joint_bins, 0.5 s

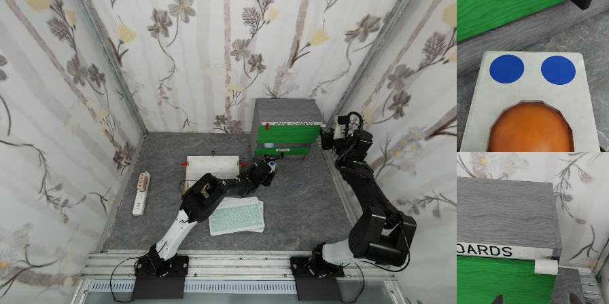R joints -16 84 65 8 -19 -8, 471 -376 313, 98 7 -21, 9 -99 6, 41. L joints -51 133 90 9 -15 -14, 423 -140 54, 70 -45 -56, -52 -85 3, 75. Camera -107 61 878, 63 -1 -78, 0 -100 2

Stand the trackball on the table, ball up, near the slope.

128 136 140 117 133 134 110 128 128 128 128 129 129 89
